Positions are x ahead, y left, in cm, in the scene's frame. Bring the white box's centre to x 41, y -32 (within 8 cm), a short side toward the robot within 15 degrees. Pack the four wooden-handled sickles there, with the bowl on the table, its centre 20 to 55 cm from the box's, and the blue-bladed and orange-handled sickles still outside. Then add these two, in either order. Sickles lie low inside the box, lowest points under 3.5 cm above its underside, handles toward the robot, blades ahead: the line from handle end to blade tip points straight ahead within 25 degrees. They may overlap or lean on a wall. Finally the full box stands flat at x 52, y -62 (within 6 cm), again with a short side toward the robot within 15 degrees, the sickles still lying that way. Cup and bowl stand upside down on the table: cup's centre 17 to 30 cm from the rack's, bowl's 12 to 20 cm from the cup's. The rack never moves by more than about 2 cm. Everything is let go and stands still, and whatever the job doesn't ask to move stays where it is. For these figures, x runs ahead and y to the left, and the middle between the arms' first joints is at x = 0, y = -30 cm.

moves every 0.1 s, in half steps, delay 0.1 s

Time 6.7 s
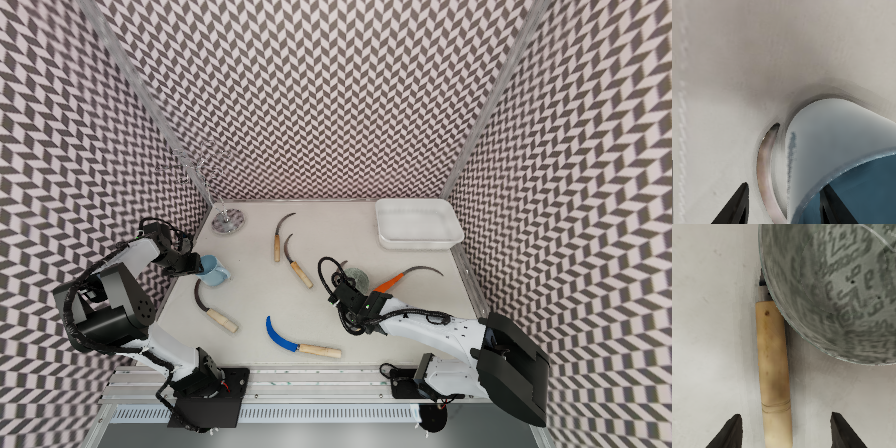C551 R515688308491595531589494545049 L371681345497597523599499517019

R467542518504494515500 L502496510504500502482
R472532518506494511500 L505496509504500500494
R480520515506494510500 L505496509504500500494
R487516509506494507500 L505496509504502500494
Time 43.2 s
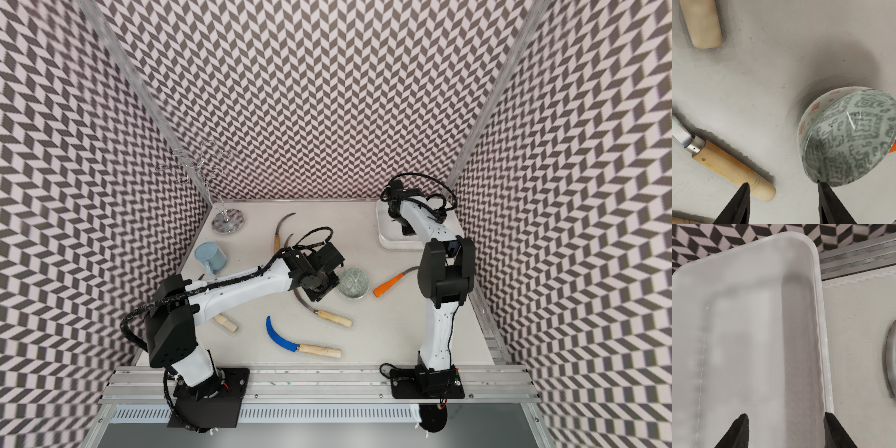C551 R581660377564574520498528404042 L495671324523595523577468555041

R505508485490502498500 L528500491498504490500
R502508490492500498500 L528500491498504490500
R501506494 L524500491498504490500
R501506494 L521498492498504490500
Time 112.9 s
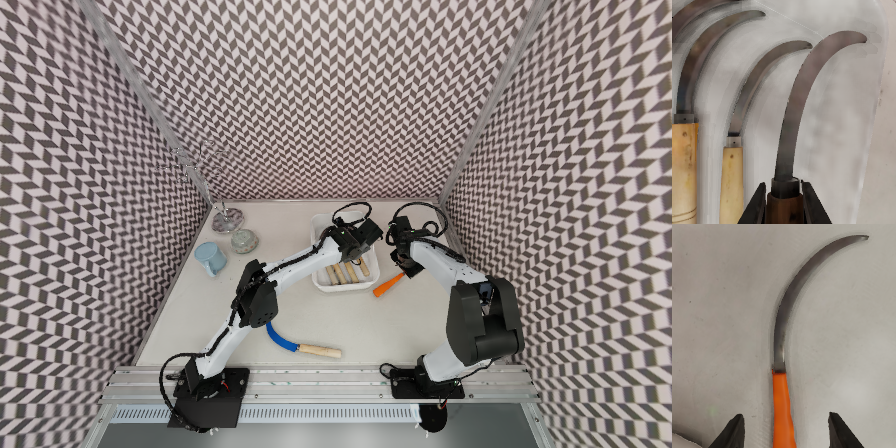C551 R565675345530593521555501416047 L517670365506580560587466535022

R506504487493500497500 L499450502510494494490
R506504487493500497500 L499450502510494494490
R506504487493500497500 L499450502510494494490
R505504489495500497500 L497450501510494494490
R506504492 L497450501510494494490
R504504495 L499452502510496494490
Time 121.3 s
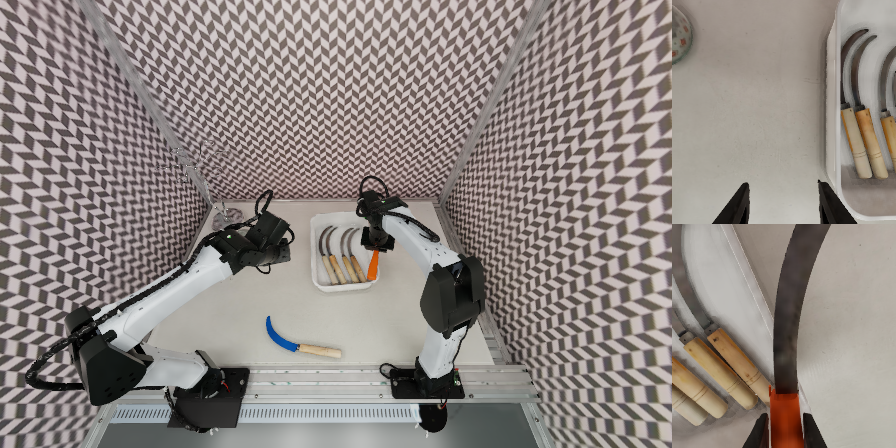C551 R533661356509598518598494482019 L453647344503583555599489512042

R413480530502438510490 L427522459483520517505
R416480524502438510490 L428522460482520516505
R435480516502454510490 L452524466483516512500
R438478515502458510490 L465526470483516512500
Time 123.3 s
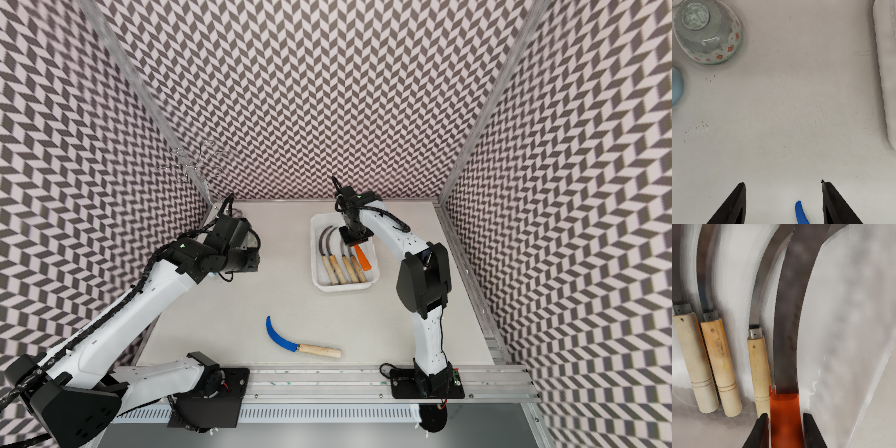C551 R517665363500598517594494533019 L435645337500586551600500500046

R473490501501496512490 L497524488488504501500
R473490501501496512490 L497524488488504501500
R477490502502496510490 L497524488488502501500
R479488503503498508490 L497524488488502501500
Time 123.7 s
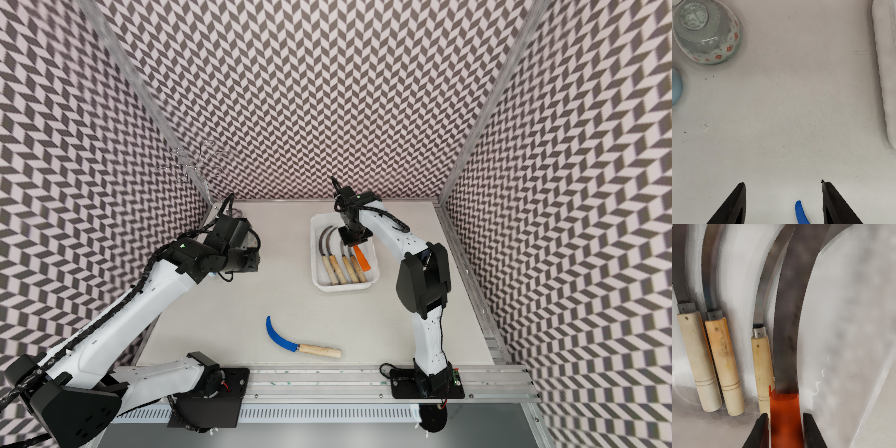C551 R516665363499599517594495534019 L435646336500586551600500500046

R479488503503498508490 L496524489488502501500
R479488503503498508490 L496524489488502501500
R480488504503498508490 L496524489488502501500
R480488504505498509490 L497524488488502501500
R480488504505498509490 L497524488488502501500
R480488504503498508490 L498522490490502502500
R481488502503498508490 L497520492490502502500
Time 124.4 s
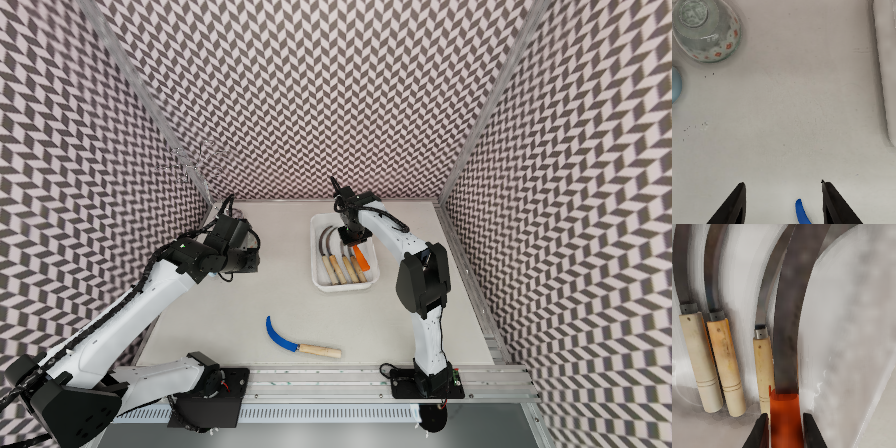C551 R516665363499598517594495534019 L435646336500587550600500500046

R484488501503498508490 L497520492490502502500
R482488500503498508490 L497520492490502502500
R484488501503498508490 L499520493490502502500
R484488501503498508490 L499518493491502500500
R482488500503498508490 L499518493493502501500
R484488501503498508490 L500516496493502501500
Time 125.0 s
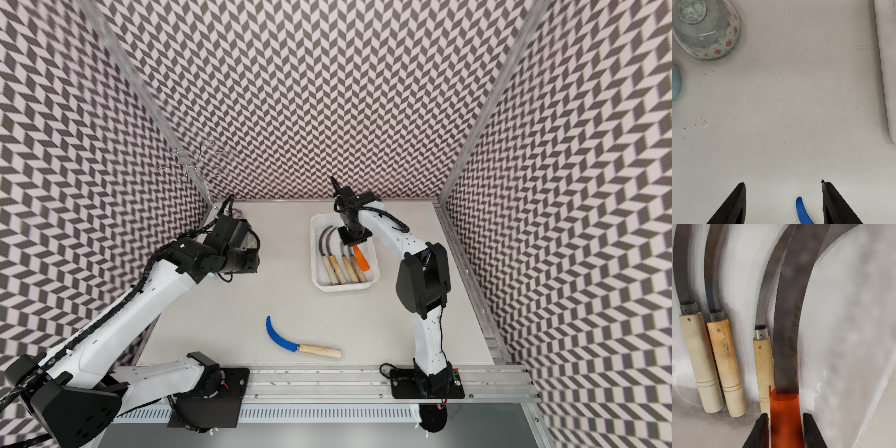C551 R516665363499598517594495534019 L435646336500587549600500500046

R484488501503498508490 L500516496493502501500
R482488500503498508490 L500514496495502502500
R482488500503498508490 L499514497495502502500
R482512500503498508490 L499514497495502502500
R481536502503498508490 L499514497
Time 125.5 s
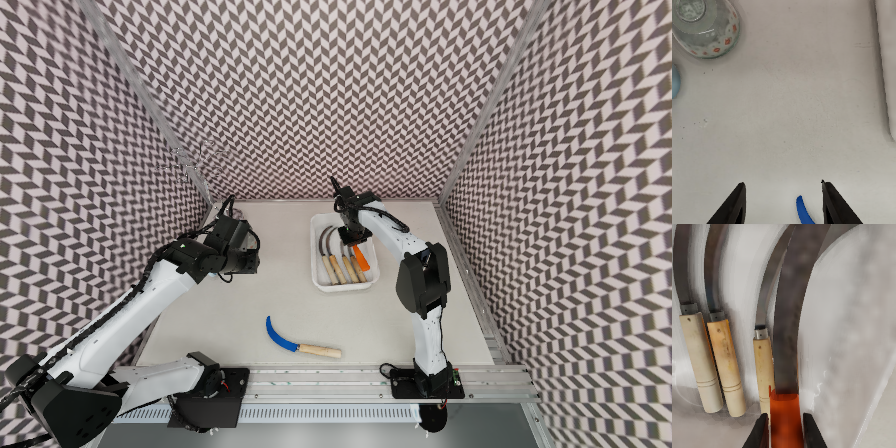C551 R516666363499598517594495534019 L435647335501588548600500499046

R479564501503498508490 L499514497
R478570505505498509490 L499514497
R474564512508498511490 L499512497
R473554516510498511490 L499512497
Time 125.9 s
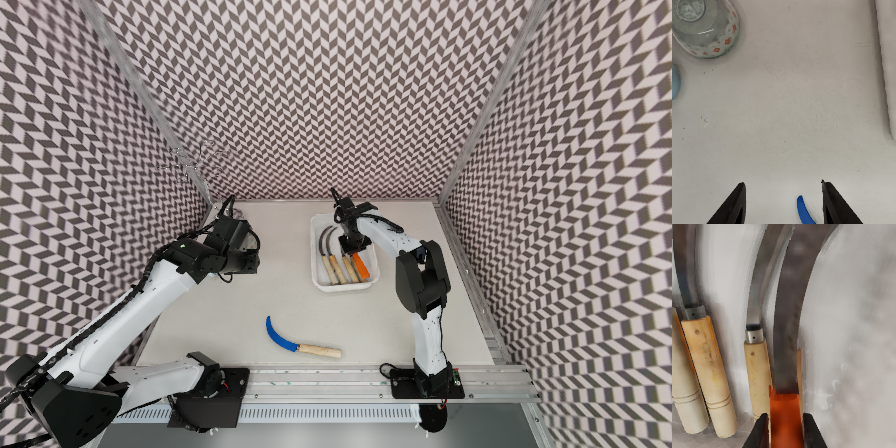C551 R517679361500599514594495534019 L435647335500588548600500499046

R474550519510498511490 L499512497
R474546517508498511490 L499512497
R476544513506498510490 L499512497
R477528511505498509490 L499512497
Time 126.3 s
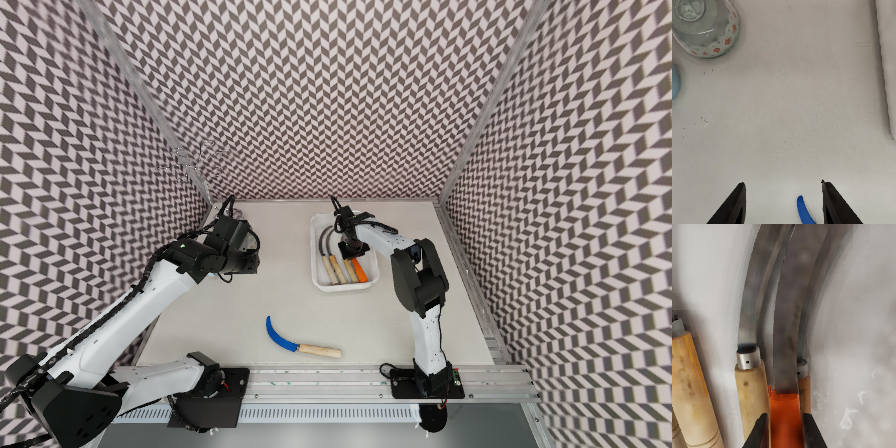C551 R516688362499599516594495534019 L435647335501588548600500499046

R478510509505498509490 L501512498
R479498508505498509514 L501508498
R480494506505498509513 L501504498
R481494502503498508512
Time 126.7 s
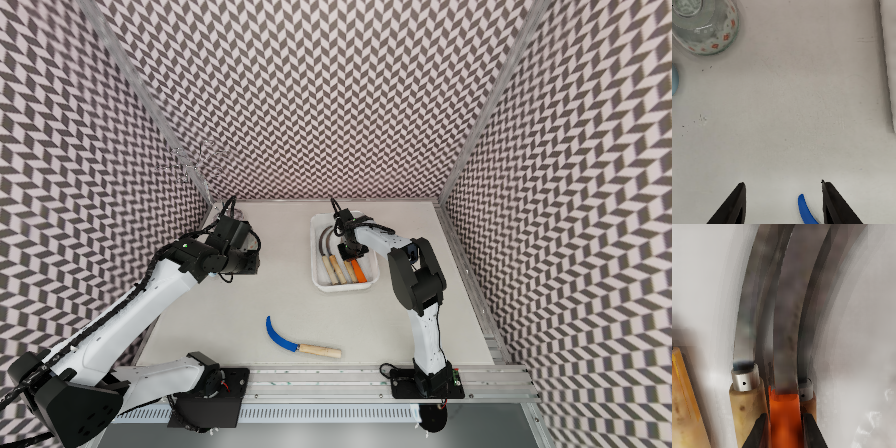C551 R516690363498598518594495534031 L435648335500588547600500499046

R482494500501498507500
R483494499501498507500
R483494499501498507500
R483494499501498507500
R485494499501498507500
R483472499501498507500
R485450499501498507500
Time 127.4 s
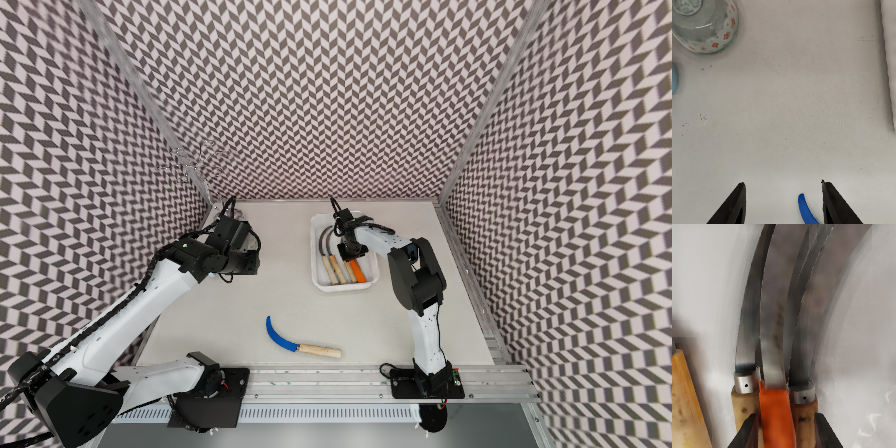C551 R515690363498598518594496535031 L435648335500589546600500499046

R487410500501498507500
R486372502503498508500
R485348491503496508500
R486338473503492508500
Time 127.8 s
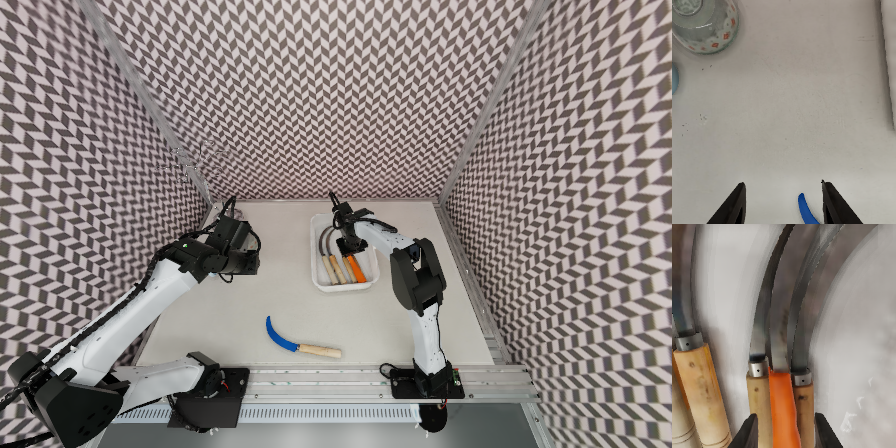C551 R514678365497598518594497535031 L435648335500589546600500499046

R478376439501482507500
R470418413499472506500
R466456402497468505500
R464480403499466506505
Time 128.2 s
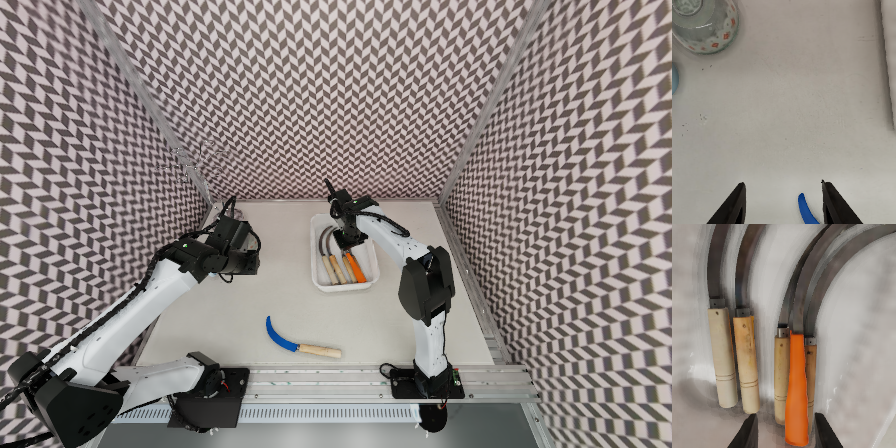C551 R510663356493598519590497544031 L435648335500589546600500499046

R460486411502466510505
R459484419506466511500
R452478424508466515500
R450476428510466516500
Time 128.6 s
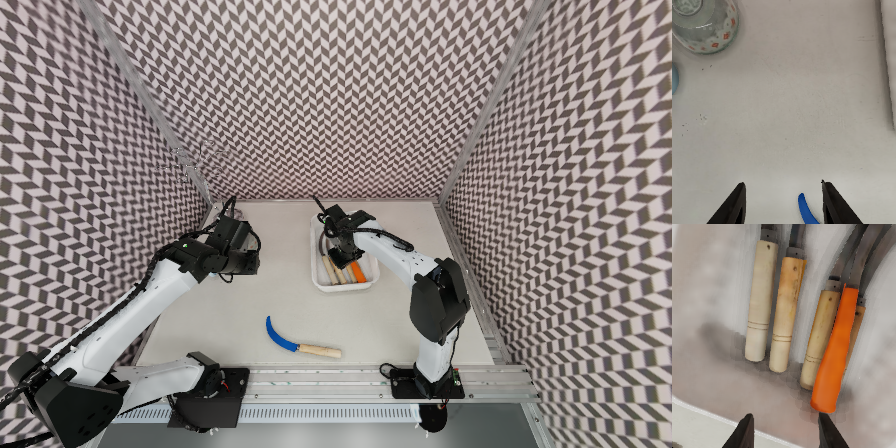C551 R505665341491598515581498559036 L435648335500589546600500499046

R452480429510466516500
R451482426510466516505
R451482426508466517505
R451482426508466517500
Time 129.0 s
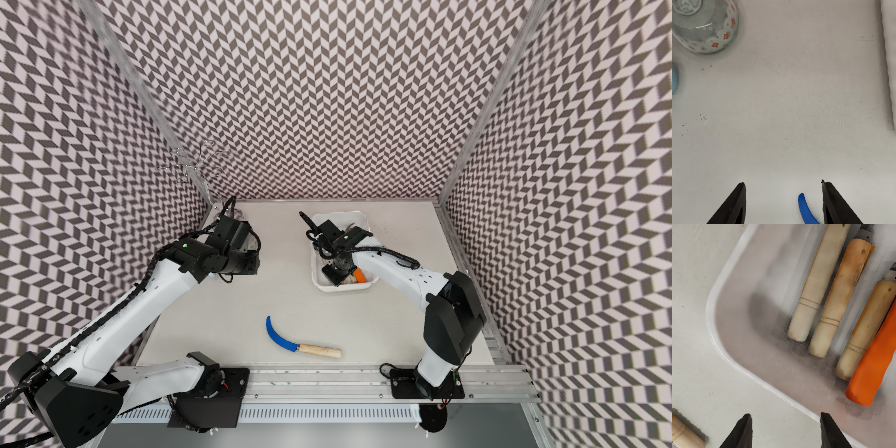C551 R500665328485598515569499573040 L435648335500589546600500499046

R451482426508466517500
R453484422506466516500
R453482422506466516500
R453482422506466516500
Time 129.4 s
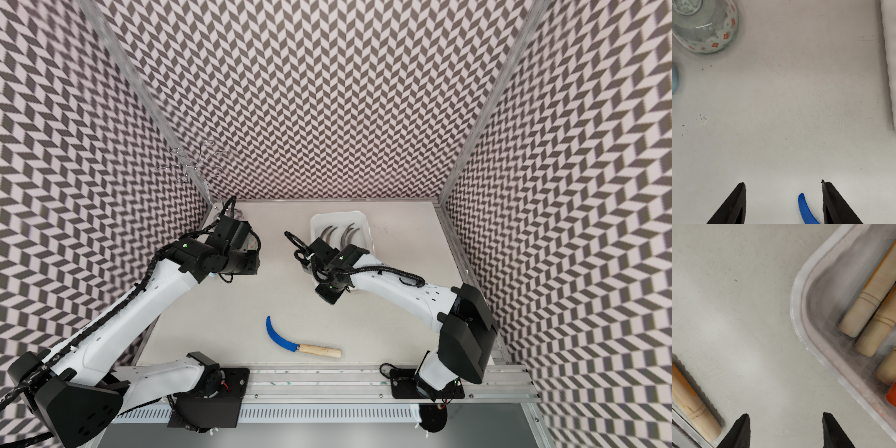C551 R494666315480597514554499584040 L435648335500589546600500499046

R453484421506466516500
R453486421506468516500
R453486421504468515506
R453484421504468515506
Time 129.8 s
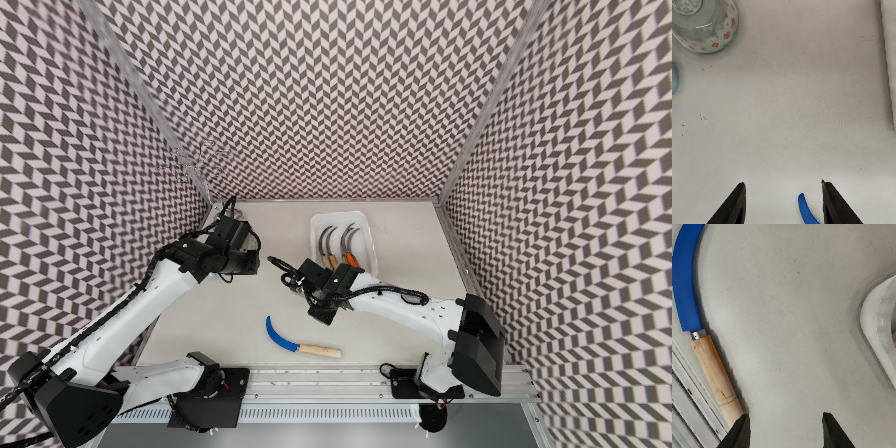C551 R488666302475596511538499592043 L435648335500589546600500499046

R454484423504468515500
R459498428504470515500
R463508438502474514500
R467512449502480514500
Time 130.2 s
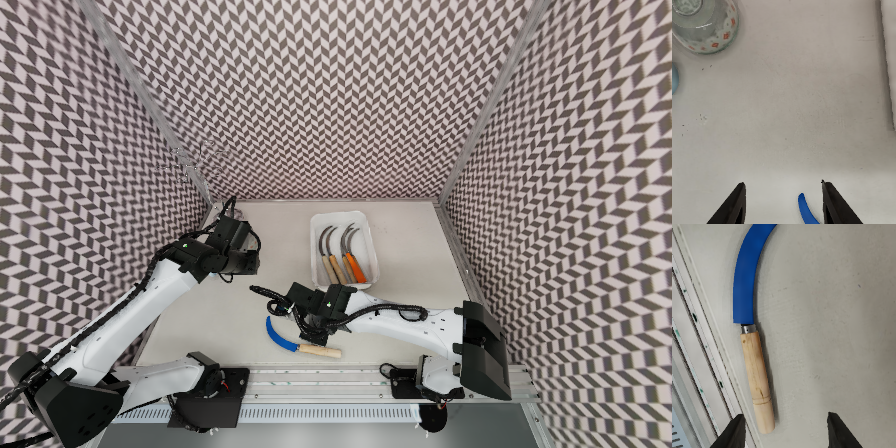C551 R483668290472596508522498597046 L435648335500589546600500499046

R468508461502484514500
R471502473502488514500
R476504484500492513500
R481508493499496511500
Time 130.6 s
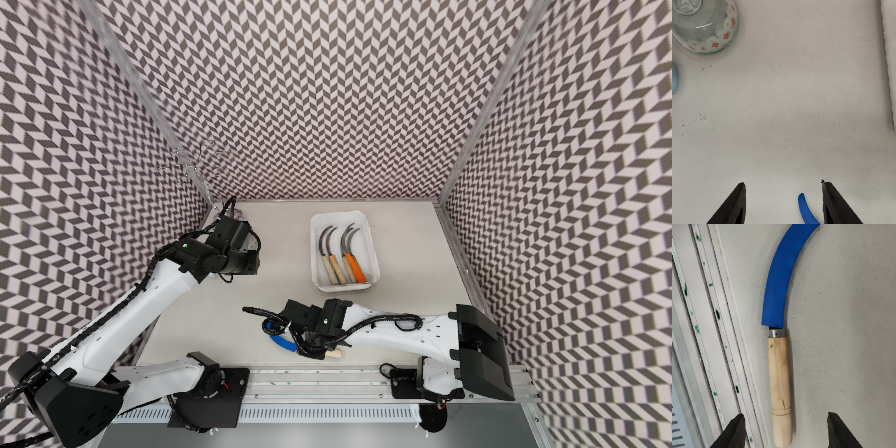C551 R480671285469595507516498599046 L435648335500589546600500499046

R483512494500496509500
R483512494498496508500
R484514492498496508500
R486516493499496506500
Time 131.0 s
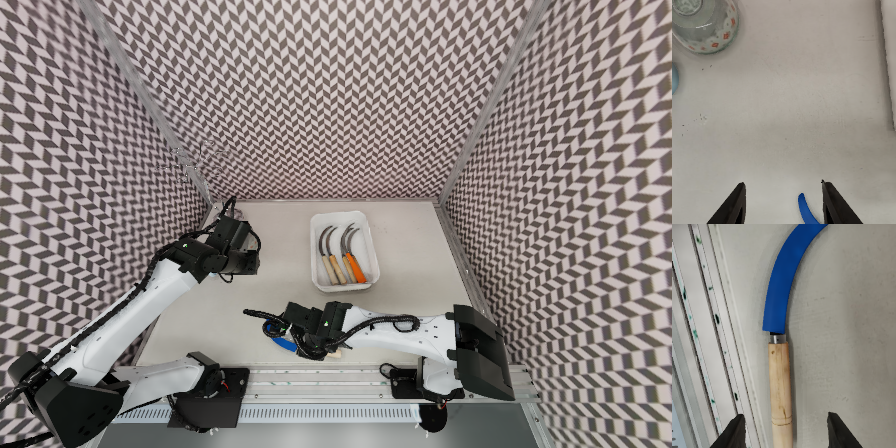C551 R479673285467594507516498599046 L435648335500589546600500499046

R486518491497496505500
R486512491497496505500
R487506494497498505500
R488502492499498506500
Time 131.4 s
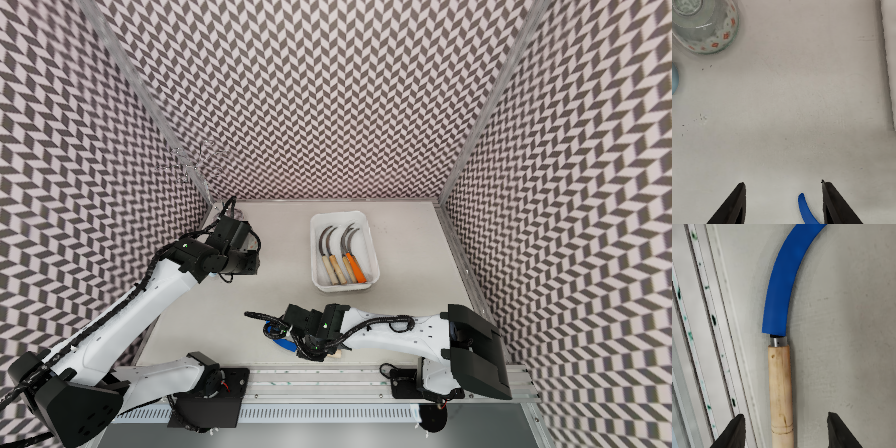C551 R479676285467594507515498599046 L435648335500589546600500499046

R488500492497498505500
R490500493497498505500
R491500496
R491500496
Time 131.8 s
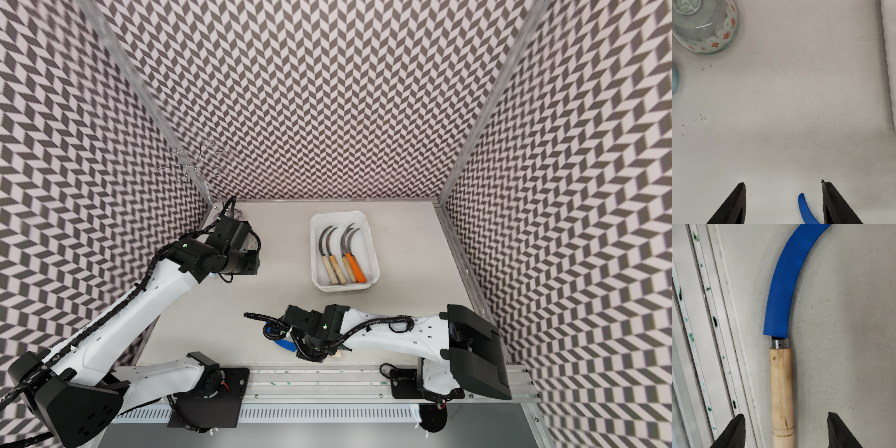C551 R479676285467594507515498599046 L435648335500589546600500499046

R492500494
R492500494
R494500495
R492500494
R492500494
R492500494
R492500494
R492500494
R494500495
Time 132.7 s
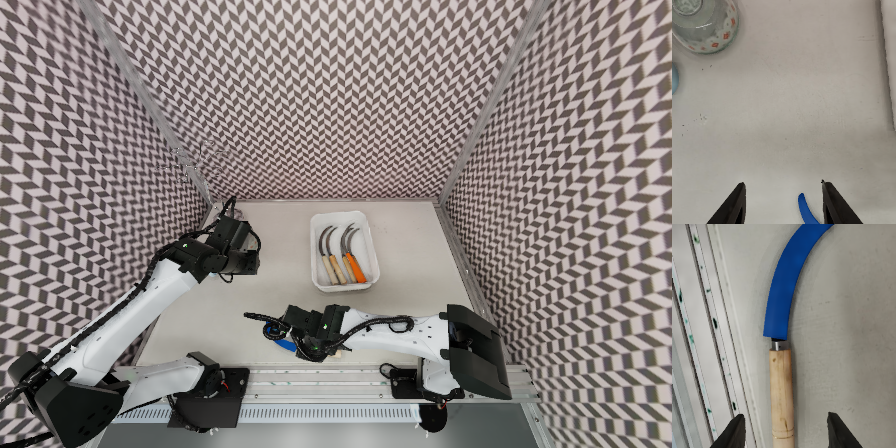C551 R478676285466594507515498599046 L435648335500589546600500499046

R495498496
R497498496
R497498496
R497498496
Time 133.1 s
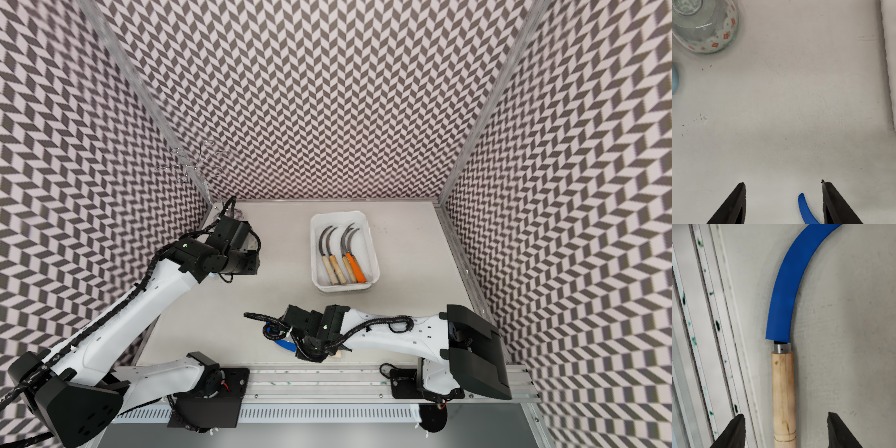C551 R478676284465594506514498599046 L435648335500589546600500499046

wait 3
R496524498499498502500
R496550498500496500500
R495576497500494500500
R489586499500494500500
R481572502502494505500
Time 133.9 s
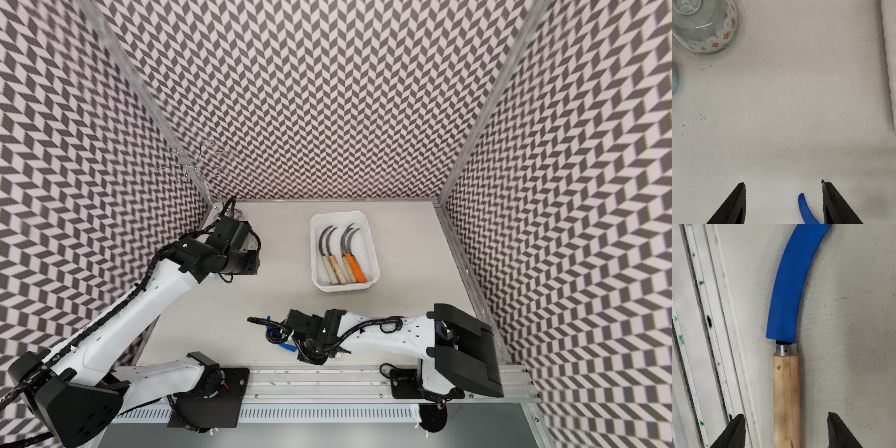C551 R479687283468595505513500599046 L435648335500589546600500499046

R475558506503496508500
R477538507502496510500
R480526506503498508500
R486518507504498506500
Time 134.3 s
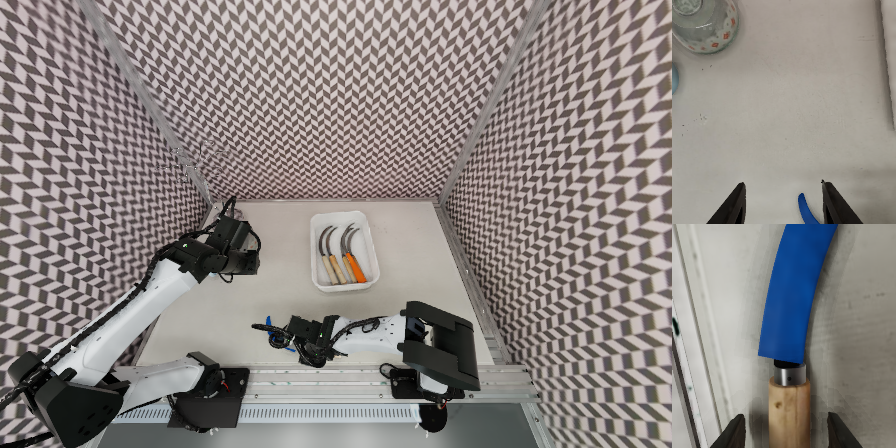C551 R477696283467594504512500599046 L435648335500589546600500499046

R490518506
R496520505
R501526503
R506526501501498498460
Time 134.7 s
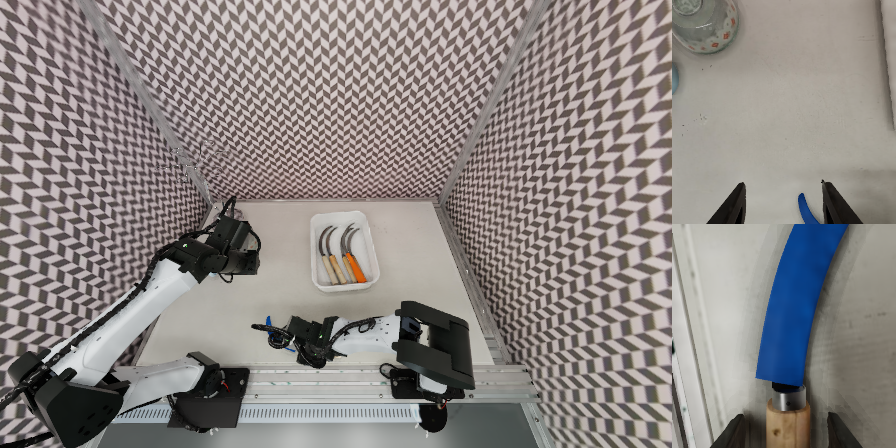C551 R474696284463593505511499599046 L435648335500589546600500499046

R500500500500500500500
R500500500500500500520
R503500499499500497525
R503500499499500497519
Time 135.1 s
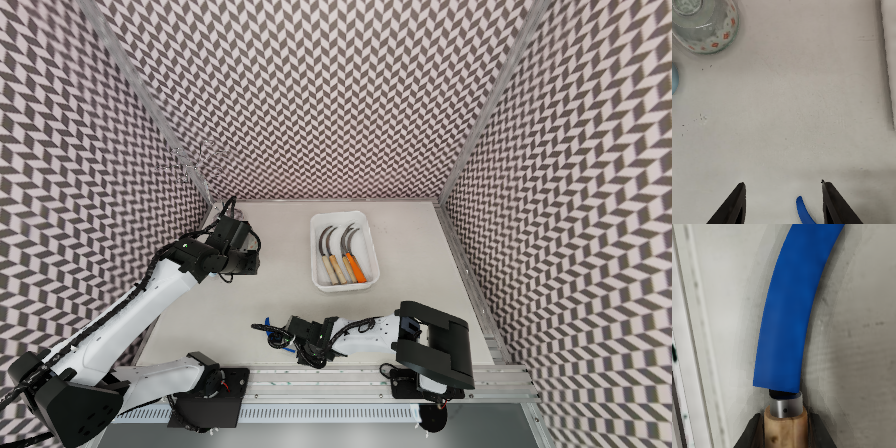C551 R474696284461592505511499599045 L435648335500589546600500499046

hold
hold
R503500499499500497460
R502500501500500500460
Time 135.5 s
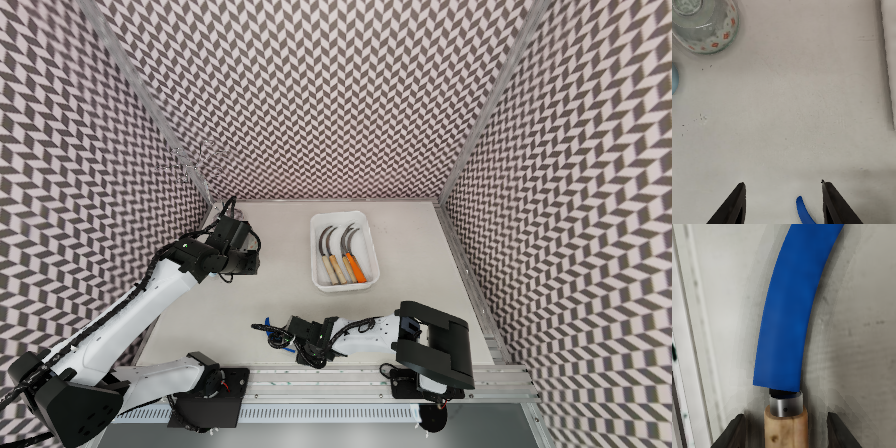C551 R474696284462592505511499599025 L435648335500589546600500499046

R499500502500500500475
R500500500500500500479
R500500500500500500479
R500500500500500500479
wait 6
R500484500500500496490
R502466501500500491490
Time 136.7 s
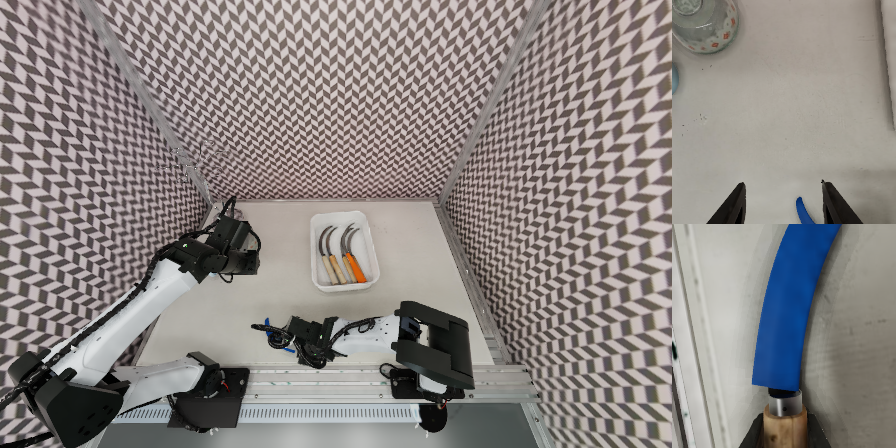C551 R474696284462592505511499599022 L435648335500589546600500499046

R499432502499500493490
R498400504
R496366503
R496338503
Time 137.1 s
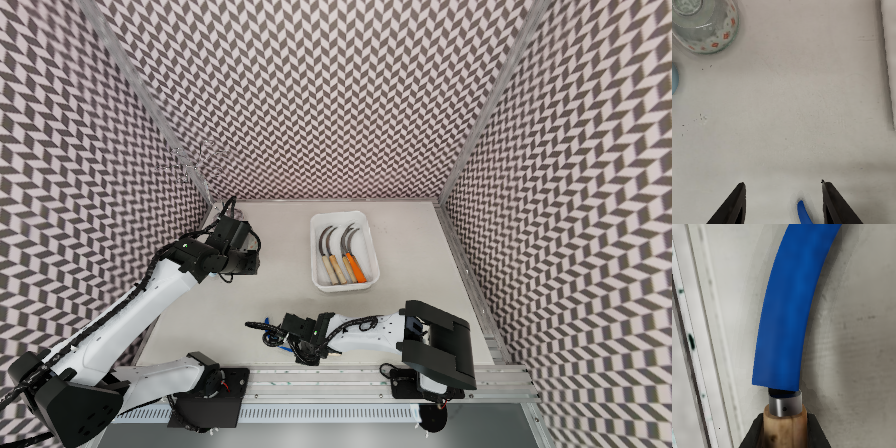C551 R474687284468595503511500599022 L435648335500589546600500499046

R502332519504506506490
R515342534504514502490
R532394559501524498490
R541436581500534496490
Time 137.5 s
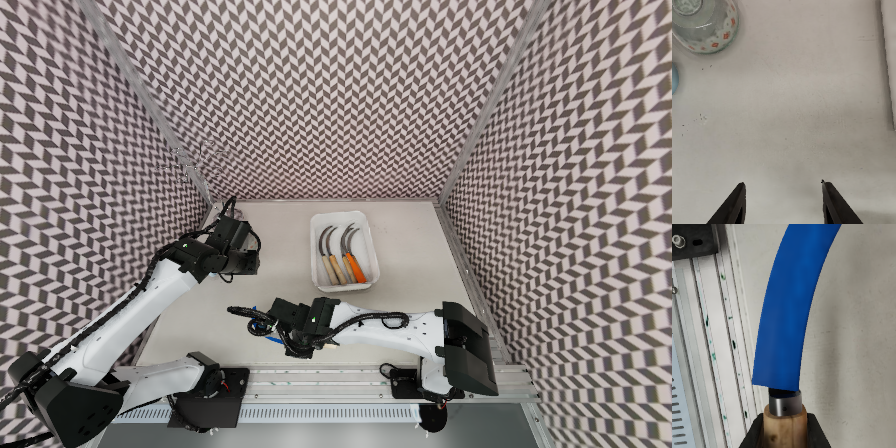C551 R471664287464593505513500599022 L435648335500589546600500499046

R545466592500538496490
R536472592503538499490
R524470595505538503490
R517472596506538505490
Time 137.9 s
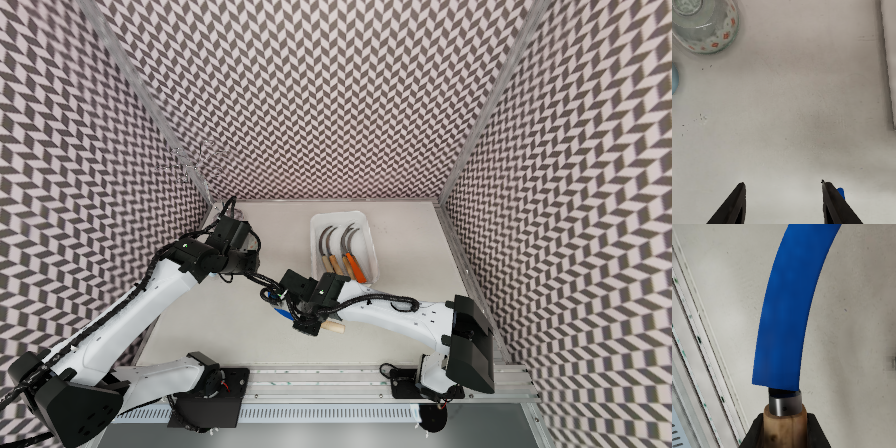C551 R479662300469595509532501595022 L435648335500589546600500499046

R515476600507538503490
R519480602507540503490
R519480602507540503490
R520478602507540503490
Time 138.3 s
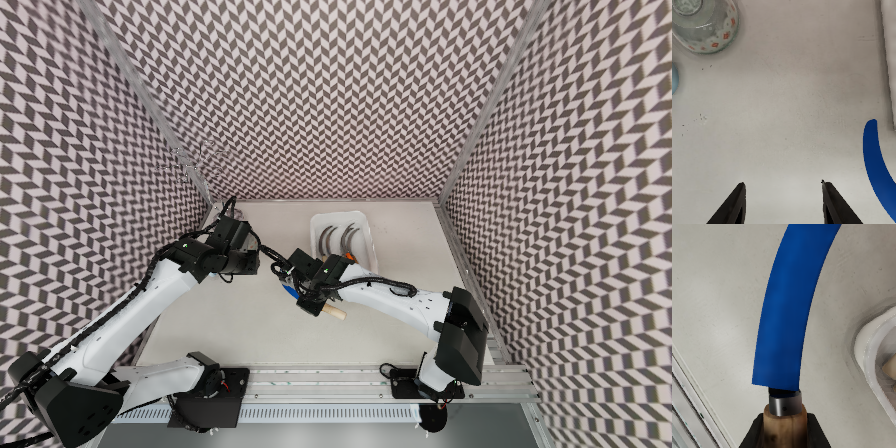C551 R481662313471595514548501588022 L435648335500589546600500499046

R519476604507540503490
R519476602509540504490
R520476602510540502490
R523478601508540502490
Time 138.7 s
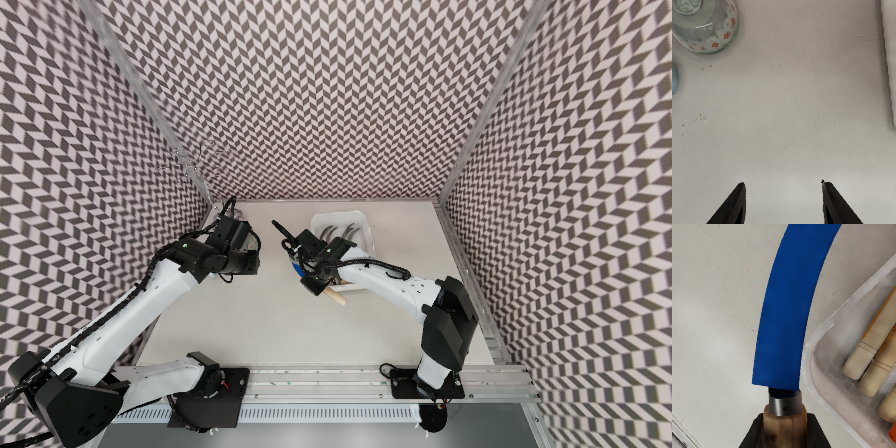C551 R484661327474595520563501577022 L435648335500589546600500499046

R523476601508540502490
R527476603508542502490
R529476602509542500490
R527478601509542500490
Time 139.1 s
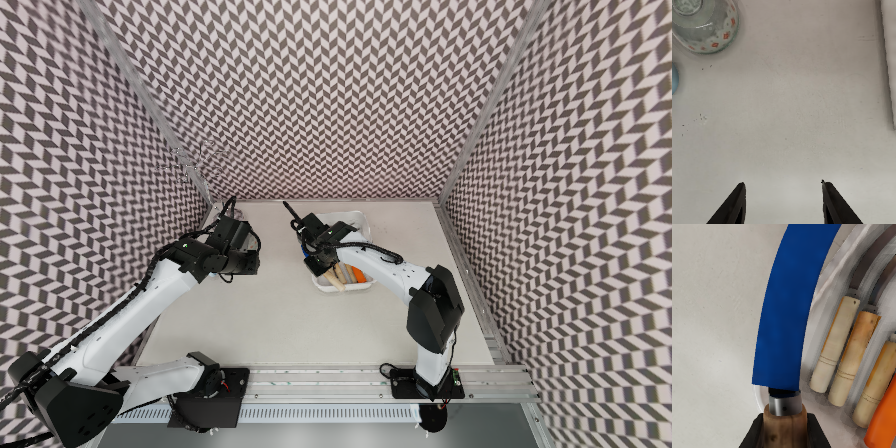C551 R487660342478595525576501564022 L435648335500589546600500499046

R531480599507540499490
R530482591507538499490
R529482580507534499490
R527482566507530499490
